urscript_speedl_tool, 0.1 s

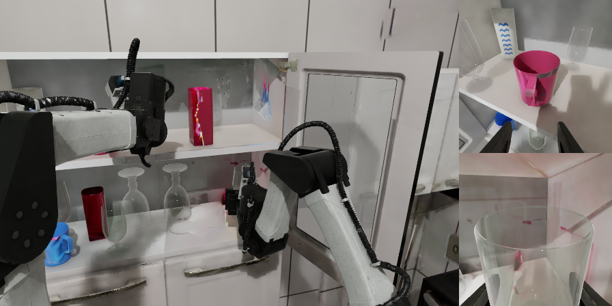R 45 385 846, -3 -12 99, 100 2 3, 70. L -258 170 672, -65 20 74, 75 0 66, 46. Camera 528, 0 31 95, 100 0 0

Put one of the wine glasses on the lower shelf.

speedl(in_tool([-0.039, -0.004, 0.231, -0.03, -0.23, 0.02]), a=5) # right
rq_move(176) # right
speedl(in_tool([0.000, 0.000, 0.000, 0.00, 0.00, 0.00]), a=5) # left
rq_move(130) # left
